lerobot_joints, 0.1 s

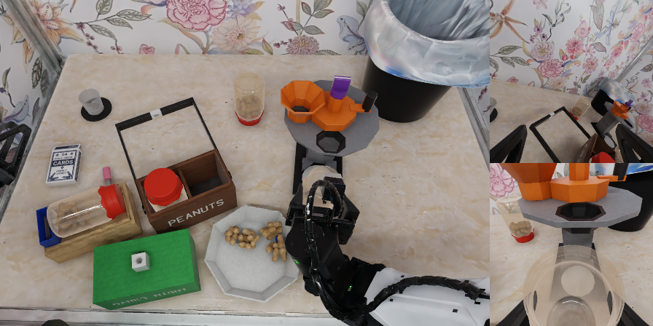R joints 56 88 24 35 58 27, 292 -124 108, 96 -9 -25, -10 -99 -3, 72. L joints 43 79 31 61 74 -44, 321 389 262, 86 -50 7, -46 -72 52, 92. Camera 3 -1 710, 51 3 -86, 3 -100 -2
{"right_j1.pos": 55.8, "right_j2.pos": 88.1, "right_j3.pos": 24.1, "right_j4.pos": 35.2, "right_j5.pos": 58.3, "right_j6.pos": 26.9, "right_grip.pos": 76, "left_j1.pos": 43.0, "left_j2.pos": 79.2, "left_j3.pos": 31.0, "left_j4.pos": 60.5, "left_j5.pos": 73.5, "left_j6.pos": -44.1, "left_grip.pos": 96}

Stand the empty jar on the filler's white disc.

{"right_j1.pos": 55.8, "right_j2.pos": 89.2, "right_j3.pos": 23.2, "right_j4.pos": 35.6, "right_j5.pos": 59.5, "right_j6.pos": 26.5, "right_grip.pos": 69, "left_j1.pos": 43.2, "left_j2.pos": 80.5, "left_j3.pos": 31.6, "left_j4.pos": 61.1, "left_j5.pos": 74.0, "left_j6.pos": -45.7, "left_grip.pos": 96}
